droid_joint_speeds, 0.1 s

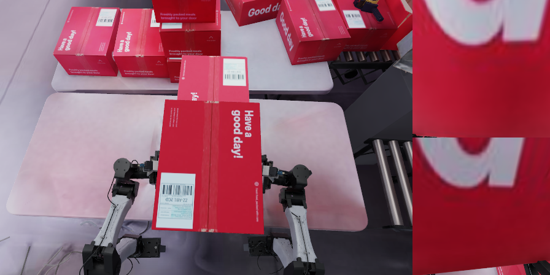R joints -5 62 46 17 -84 -8, 252 -161 360, 18 98 1, 97 -18 15, 95. L joints -7 72 50 28 82 2, 263 111 356, 2 -100 1, -99 -2 -14, 95. Camera -17 0 1248, 42 -1 -91, -1 -100 1

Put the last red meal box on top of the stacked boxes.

[0.00, 0.00, -0.02, 0.04, 0.00, -0.01, 0.00, 0.00, -0.01, 0.01, -0.07, 0.00, 0.02, 0.00]
